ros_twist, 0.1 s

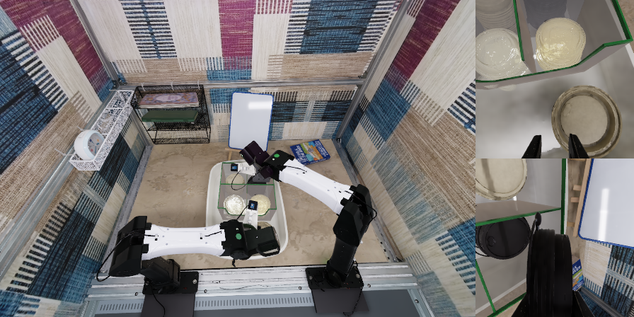R 375 -49 218, 64 -2 -76, 76 -6 64, 27. L 141 0 156, 59 -19 -78, -26 -96 3, 25. Camera -138 43 891, 64 0 -77, -3 -100 -2

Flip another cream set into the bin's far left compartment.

right_twist: {linear: {x: 0.000, y: 0.000, z: 0.000}, angular: {x: -0.01, y: -0.01, z: -0.03}}
right_gripper: {position: 0.014}
left_twist: {linear: {x: 0.000, y: 0.000, z: 0.000}, angular: {x: -0.02, y: -0.04, z: 0.00}}
left_gripper: {position: 0.026}
